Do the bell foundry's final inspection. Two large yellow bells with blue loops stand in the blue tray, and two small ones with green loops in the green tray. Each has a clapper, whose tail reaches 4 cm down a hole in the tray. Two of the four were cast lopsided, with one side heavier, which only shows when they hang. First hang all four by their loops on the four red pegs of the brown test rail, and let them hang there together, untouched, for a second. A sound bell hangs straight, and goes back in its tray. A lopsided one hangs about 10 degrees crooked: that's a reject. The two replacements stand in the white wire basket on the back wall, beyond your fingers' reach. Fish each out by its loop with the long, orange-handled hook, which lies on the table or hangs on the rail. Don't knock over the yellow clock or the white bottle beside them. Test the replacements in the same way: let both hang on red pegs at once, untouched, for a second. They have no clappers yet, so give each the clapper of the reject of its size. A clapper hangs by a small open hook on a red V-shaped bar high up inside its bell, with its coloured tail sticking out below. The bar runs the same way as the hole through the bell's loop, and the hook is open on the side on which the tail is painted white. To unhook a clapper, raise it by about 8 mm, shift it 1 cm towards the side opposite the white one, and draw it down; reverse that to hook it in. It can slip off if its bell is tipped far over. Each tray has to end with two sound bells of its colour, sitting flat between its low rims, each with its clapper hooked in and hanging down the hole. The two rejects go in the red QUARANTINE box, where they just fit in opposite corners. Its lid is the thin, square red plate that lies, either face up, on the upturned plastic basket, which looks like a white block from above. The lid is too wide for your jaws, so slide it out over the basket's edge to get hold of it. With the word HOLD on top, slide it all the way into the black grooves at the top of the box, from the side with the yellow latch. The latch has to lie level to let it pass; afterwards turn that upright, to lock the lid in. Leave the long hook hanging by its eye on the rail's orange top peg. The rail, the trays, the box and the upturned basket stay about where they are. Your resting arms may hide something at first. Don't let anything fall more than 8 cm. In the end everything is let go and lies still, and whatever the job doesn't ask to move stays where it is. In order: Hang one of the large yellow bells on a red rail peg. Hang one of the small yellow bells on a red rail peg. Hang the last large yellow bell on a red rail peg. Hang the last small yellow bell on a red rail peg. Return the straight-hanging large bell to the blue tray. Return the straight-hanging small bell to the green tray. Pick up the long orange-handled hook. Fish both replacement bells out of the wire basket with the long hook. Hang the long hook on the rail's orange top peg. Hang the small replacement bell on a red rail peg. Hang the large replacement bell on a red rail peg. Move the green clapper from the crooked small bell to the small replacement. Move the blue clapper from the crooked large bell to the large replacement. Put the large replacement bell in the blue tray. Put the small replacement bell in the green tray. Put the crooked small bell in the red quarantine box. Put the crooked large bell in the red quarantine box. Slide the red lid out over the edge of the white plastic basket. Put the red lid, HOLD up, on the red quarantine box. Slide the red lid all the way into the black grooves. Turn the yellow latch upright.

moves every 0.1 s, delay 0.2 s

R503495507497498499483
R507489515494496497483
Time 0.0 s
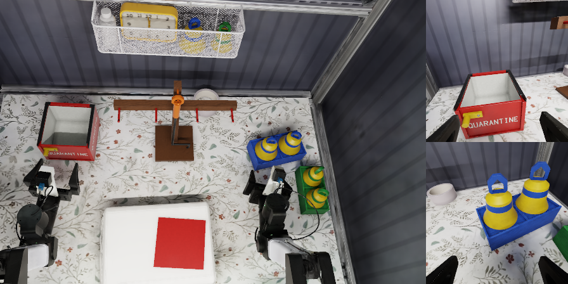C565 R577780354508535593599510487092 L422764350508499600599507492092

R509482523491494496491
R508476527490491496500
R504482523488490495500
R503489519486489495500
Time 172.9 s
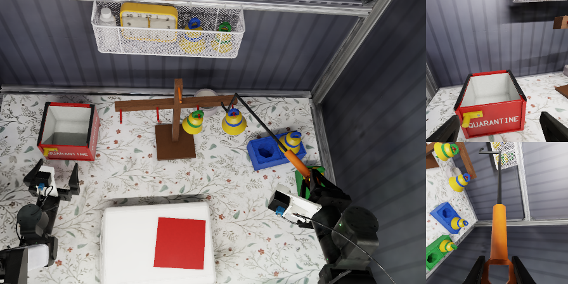C565 R574682319495534594524409534032 L422764350508499600599506492092

R518442504521518491490
R517445503521518491490
R515446503521518492490
R511451503521517493490
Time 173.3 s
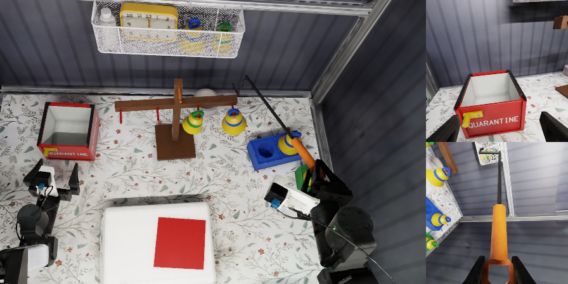C565 R574673321504524597517404523032 L422764350508499600599506492092

R510453503521517494490
R506458504521517495490
R503464505520517496490
R498475508518516497490
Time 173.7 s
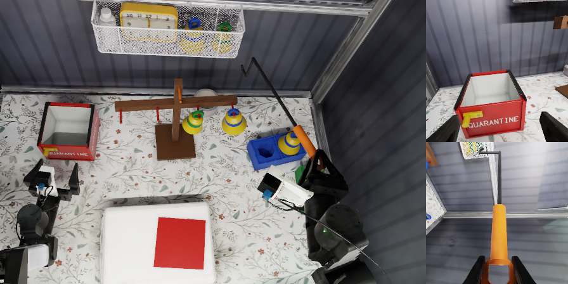C565 R571665323512513598509401512032 L422764350508499600599506492092

R497480508517516499490
R495486508516515501490
R494488507516513503490
R501485502514512505490
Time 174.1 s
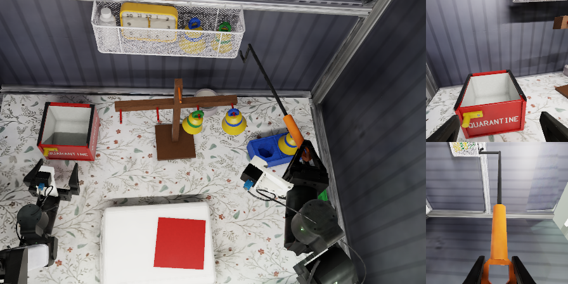C565 R563667329517506598500400506032 L422764350508499600599506492092

R503483499514511506490
R503483498514510507490
R500489499512509507490
R502490498511508507490
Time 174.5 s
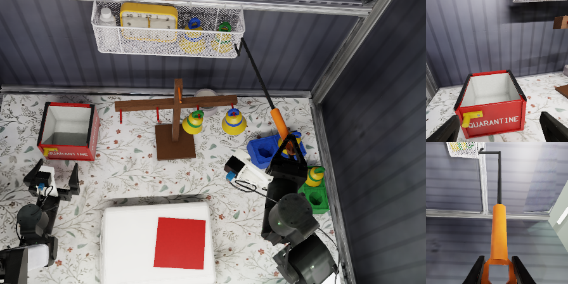C565 R558669332521501598498400501032 L422764350508499600599506492092

R504488498510508507490
R505488497510508507490
R504489497509507507490
R503492497509506506490
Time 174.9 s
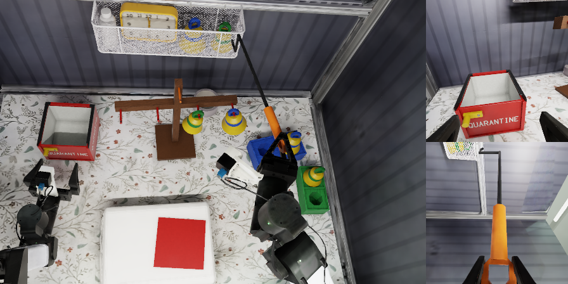C565 R555671333523498597498400499032 L422764350508499600599506492092

R503492497508506506490
R503492497508506506490
R504490496508506507490
R507489495508506507490
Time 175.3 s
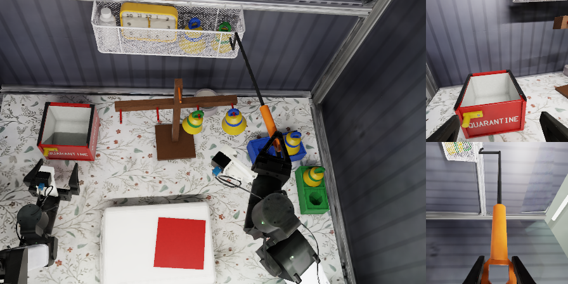C565 R553672335524497597497400498032 L422764350508499600599506492092

R508489494507506507490
R509489494507506507490
R509489494507505507490
R508490494506505507490
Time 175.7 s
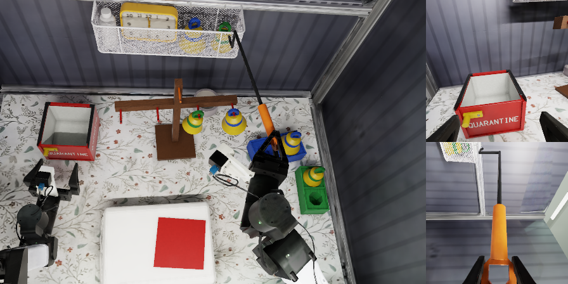C565 R553672335524496597497400496032 L422764350508499600599506492092

R508490494506505506490
R508491494506504506490
R506491495505503505490
R505492496504502504490
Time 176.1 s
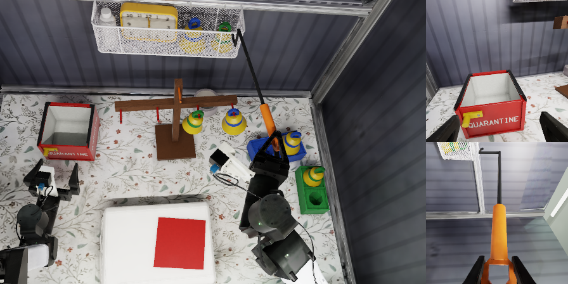C565 R553672334527494596500400494032 L422764350508499600599506492092

R504492496503501503490
R503494497
R501496498
R500498499
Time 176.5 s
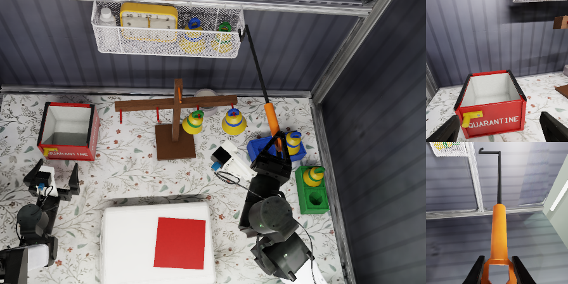C565 R555670334530493595503400491032 L422764350508499600599506492092

hold
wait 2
R498500511499500500490
R497501522497500500490
R495503533496500500490
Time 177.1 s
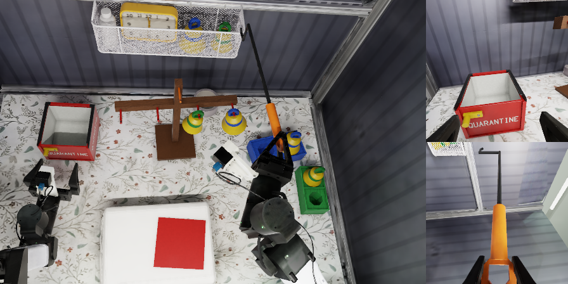C565 R555669333530492595503400491032 L422764350508499600599506492092

R491509539495499500490
R488513538495498499490
R488514536496497500490
R490511532497497500490
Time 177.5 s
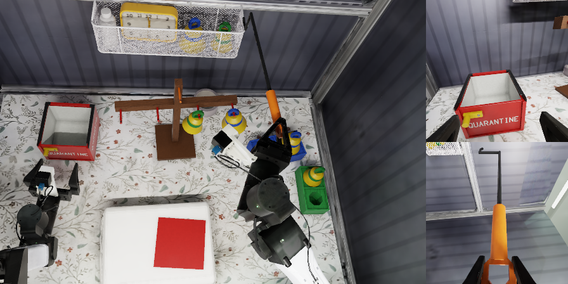C565 R554669343532495594503400493032 L422764350508499600599506492092

R492509530
R495506521
R496504513
R498507507
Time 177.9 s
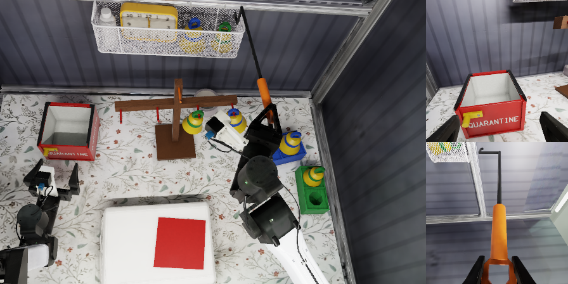C565 R551672352531497595502400496032 L422764350508499600599506492092

R499510504
R499515504
R500520504
R500518504498499501490
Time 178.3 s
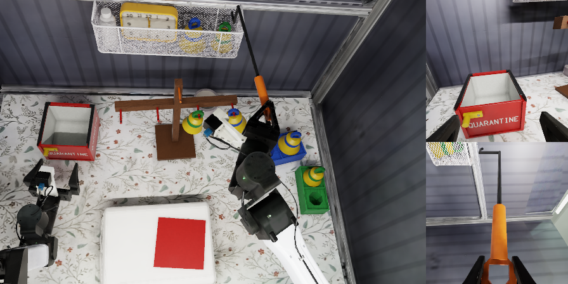C565 R550674353530497595502400496032 L422764350508499600599506492092

R501514503497500501490
R502511503496500502490
R502512503496500501490
R502513503495500500490
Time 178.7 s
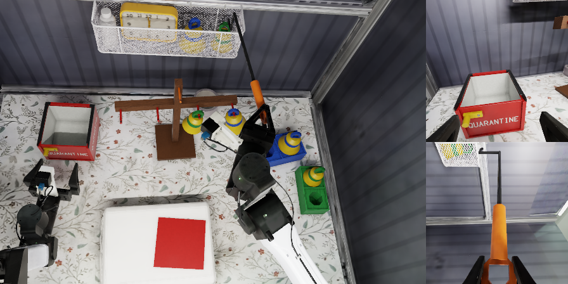C565 R550679353530499595502400499032 L422764350508499600599506492092

R502512504494500500490
R502514504493500499490
R502514505493500499490
R501512505495500500490
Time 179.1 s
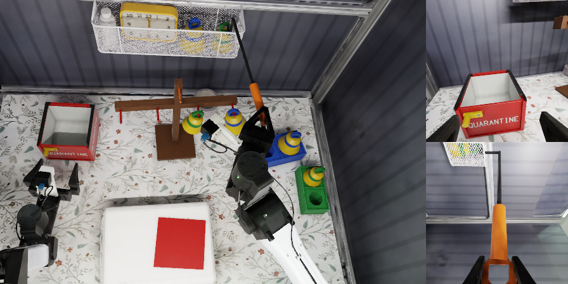C565 R550681353530503595501400503032 L422764350508499600599506492092

R500511506496500500490
R499510505496500499490
R499510505496500499490
R500509505497500499490
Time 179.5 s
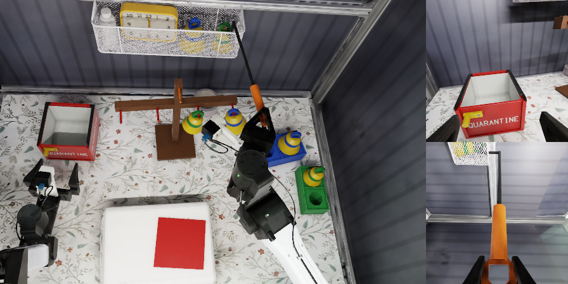C565 R550682353530505595502400505032 L422764350508499600599506492092

R500508505497500499490
R500506504
R500504503
hold
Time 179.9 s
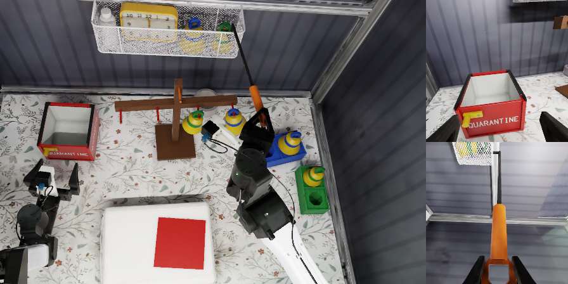C565 R550684354530507595500400507032 L422764350508499600599506492092

R500497500
R500497500
R500498500
hold
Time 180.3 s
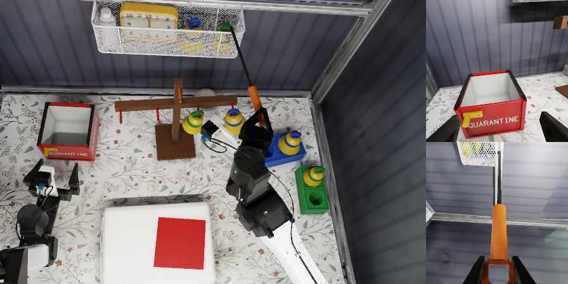C565 R550684355530508595500400508032 L422764350508499600599506492092

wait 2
R500500501
R500502503502499500490
R500502504
R499503505
R498503505
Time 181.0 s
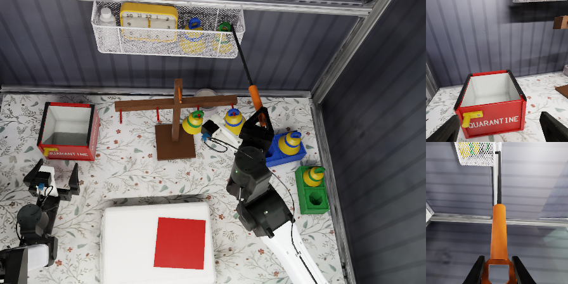C565 R550684355530507595502400506032 L422764350508499600599506492092

R498504506
R498505507
R498504507
R498502506
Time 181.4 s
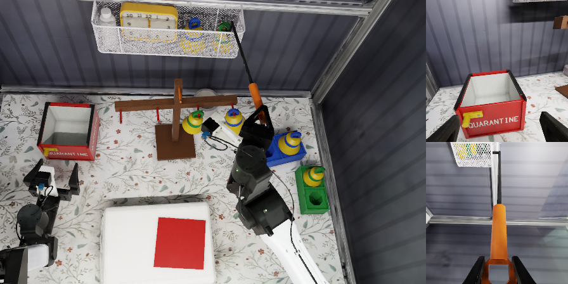C565 R550684357530506595502400506032 L422764350508499600599506492092

R499500505
R499498505
R499497505
R499496505
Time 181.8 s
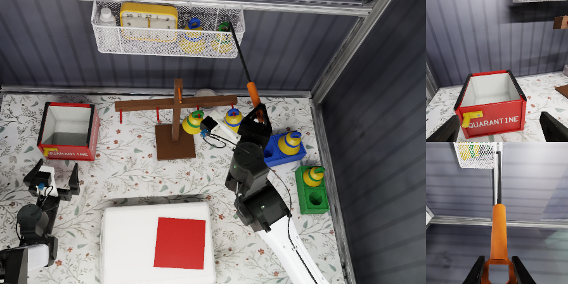C565 R550685358529507595502400507032 L422764350508499600599506492092

R499496505
R499496505
R499496504
R499496504
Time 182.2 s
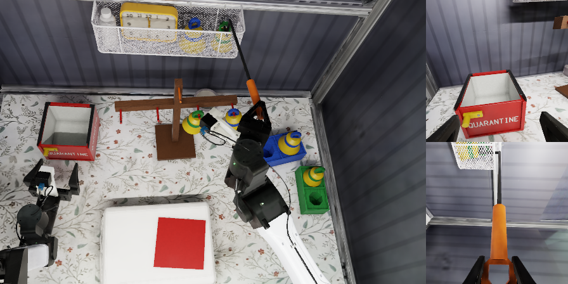C565 R549685360530507595502400506032 L422764350508499600599506492092

R500496504
R500497505
R500497505
R499498505
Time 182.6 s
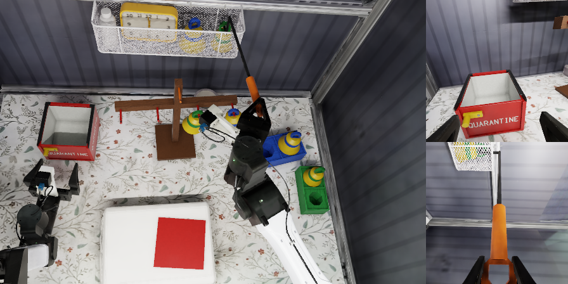C565 R549684361530506595502400506032 L422764350508499600599506492092

R499499505
R499500503
hold
hold
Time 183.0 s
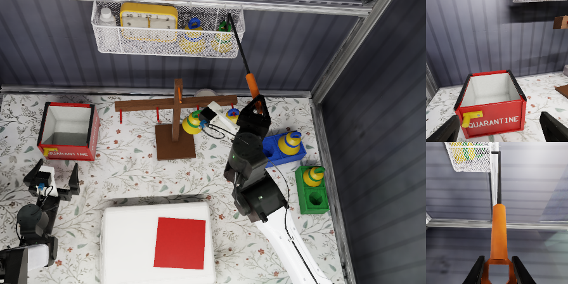C565 R549684363530506595502400506032 L422764350508499600599506492092

hold
R500492500
R500486500
R500494497503499500490
R500505495505499501490
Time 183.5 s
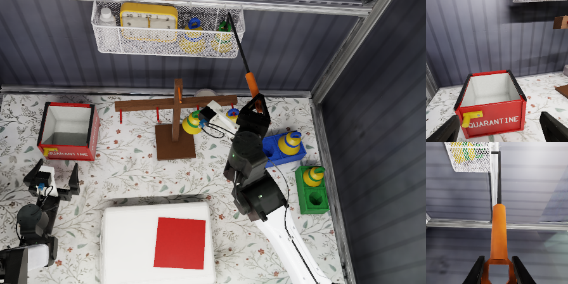C565 R549682363529506595501400506032 L422764350508499600599506492092

R500511494508499502490
R501503493508500502490
R502497492509500502490
R503496492509500502490
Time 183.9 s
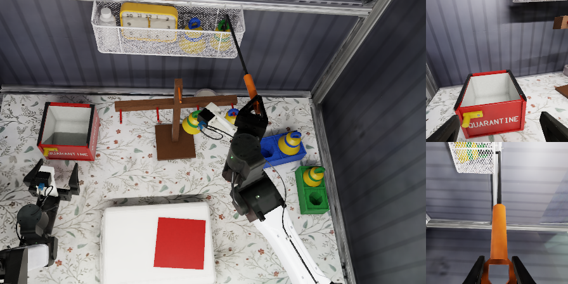C565 R548687363529504596501400504032 L422764350508499600599506492092

R503499491509500502490
R503500491509500503490
R503499491509500503490
R503498491508500503490
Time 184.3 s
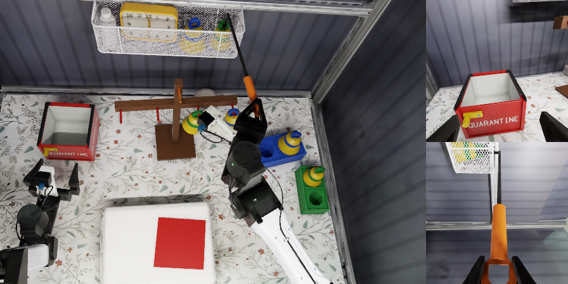C565 R548689363529499596502400498032 L422764350508499600599506492092

R503495491507500502490
R502493492505500502490
R502493492504500501490
R502493492504500502490
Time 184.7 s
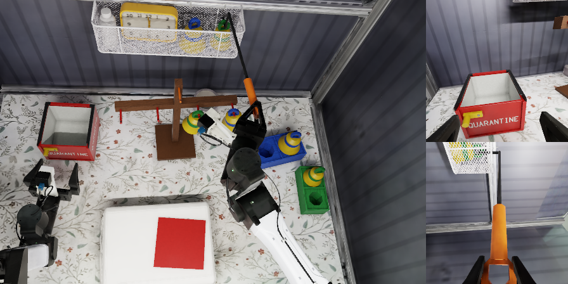C565 R549690363529495596503400494032 L422764350508499600599506492092

R502493492504500502490
R502493492504500502490
R502492493503500502490
R501492494503500502490
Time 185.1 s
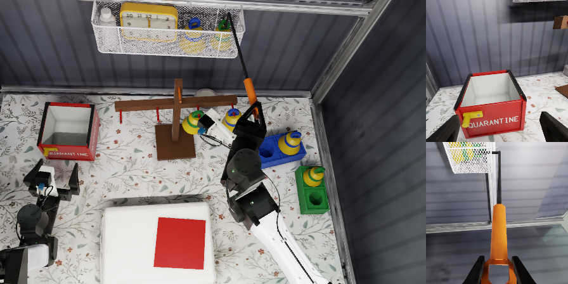C565 R549690362529495596502400494032 L422764350508499600599506492092

R501494496503500502490
R501496498
R501498499
hold
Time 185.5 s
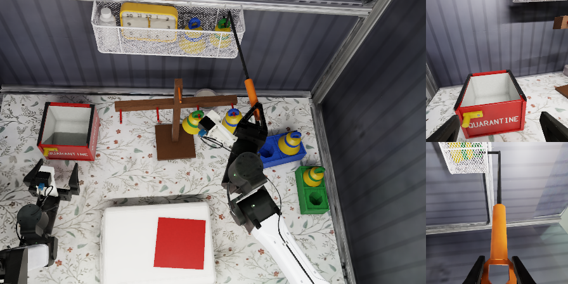C565 R549688361529493596504400491032 L422764350508499600599506492092

hold
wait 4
R500498501503500501490
R500496501506500501490
R501494501509500502490
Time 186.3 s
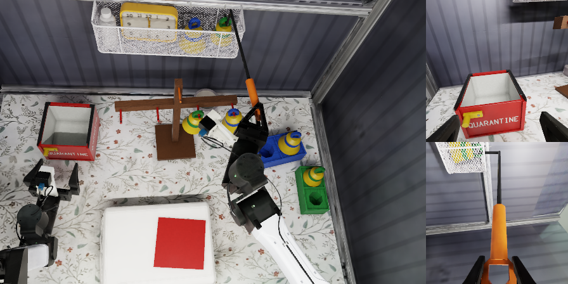C565 R549688361529492595504401490032 L422764350508499600599506492092

R502491502510500502490
R502488502512501502490
R502487502513501502490
R500489503513500501490
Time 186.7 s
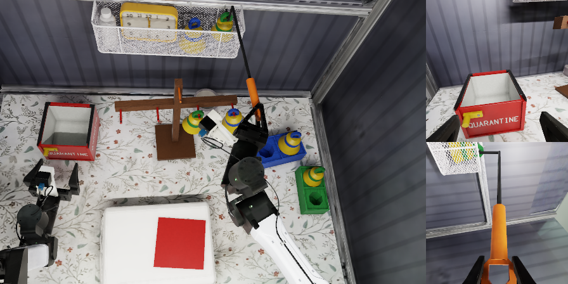C565 R549687360530485594507402482032 L422764350508499600599506492092

R499492506512500501490
R497494507511500500490
R496495508510499500490
R496498507507499499490
